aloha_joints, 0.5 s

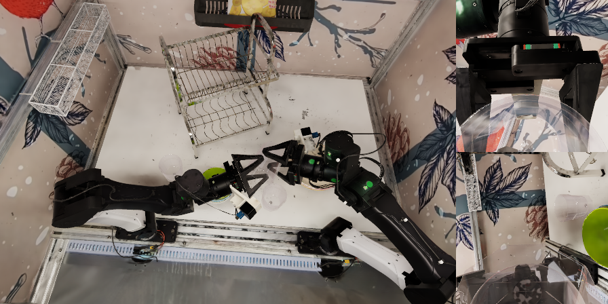R joints 39 43 46 -25 -31 77, 159 -68 292, 28 90 -32, -10 -30 -95, 72. L joints -73 67 23 56 -6 80, 131 -45 287, 40 -90 20, -11 -26 -96, 89. Camera -176 32 951, 47 2 -88, 7 -100 1
[-1.272, 1.164, 0.407, 0.972, -0.109, 1.390, 0.99, 0.685, 0.755, 0.807, -0.435, -0.547, 1.350, 0.80]

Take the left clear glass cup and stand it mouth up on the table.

[-1.277, 1.167, 0.409, 0.989, -0.122, 1.401, 1.00, 0.685, 0.755, 0.807, -0.435, -0.547, 1.350, 0.35]
